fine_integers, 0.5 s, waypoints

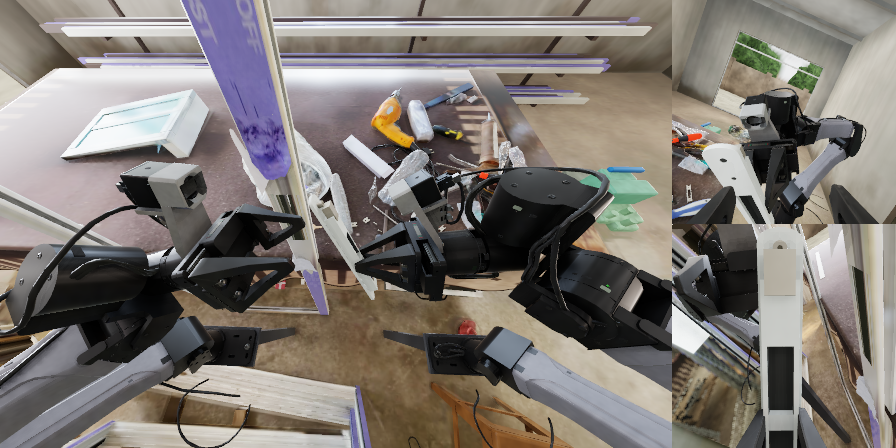R 138 -26 290, -5 98 -20, 87 -6 -49, 21. L 134 66 362, 14 -95 29, -92 -1 40, 64. Camera 57 9 552, 46 2 -89, 3 -100 -1
13786,-2627,28960,-15627,-9508,-7099,2055,13372,6649,36171,11914,-6514,10994,6392

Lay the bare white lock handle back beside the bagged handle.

20079,-6007,25244,-18318,-9239,-6886,26,13435,7662,33022,12625,-6430,10155,6438
